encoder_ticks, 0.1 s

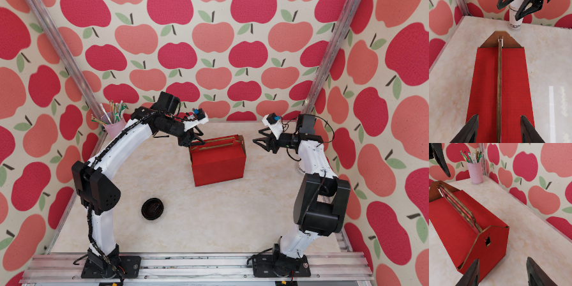R joints -14 95 75 -30 -62 -46, 420 -253 238, 50 79 -36, 84 -54 0, 50. L joints -28 115 119 -56 38 38, 394 -22 263, 14 -76 -64, -98 -18 -1, 44. Camera -139 -82 861, 65 1 -76, -1 -100 -2
1893,3126,2906,1708,1342,1522,50,1733,3362,3404,1408,2475,2481,44

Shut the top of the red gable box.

1893,3126,2906,1708,1342,1522,50,1725,3378,3374,1434,2454,2480,38
